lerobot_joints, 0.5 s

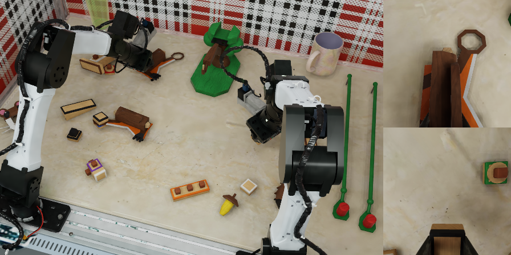R joints 13 95 65 -45 -9 -38, 330 -201 74, 21 21 -96, 79 -61 4, 30. L joints -9 129 91 -13 10 3, 556 191 33, 59 -26 -76, -30 -95 9, 27. Camera -397 -216 952, 62 17 -77, 27 -96 0
{"right_j1.pos": 13.0, "right_j2.pos": 95.0, "right_j3.pos": 64.9, "right_j4.pos": -45.4, "right_j5.pos": -9.4, "right_j6.pos": -38.1, "right_grip.pos": 32, "left_j1.pos": -8.8, "left_j2.pos": 128.8, "left_j3.pos": 91.3, "left_j4.pos": -13.3, "left_j5.pos": 9.5, "left_j6.pos": 2.8, "left_grip.pos": 29}

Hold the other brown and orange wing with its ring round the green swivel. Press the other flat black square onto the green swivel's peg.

{"right_j1.pos": 9.9, "right_j2.pos": 119.9, "right_j3.pos": 107.7, "right_j4.pos": -67.6, "right_j5.pos": -11.1, "right_j6.pos": -47.2, "right_grip.pos": 0, "left_j1.pos": -8.8, "left_j2.pos": 128.8, "left_j3.pos": 91.3, "left_j4.pos": -13.3, "left_j5.pos": 9.5, "left_j6.pos": 2.8, "left_grip.pos": 0}
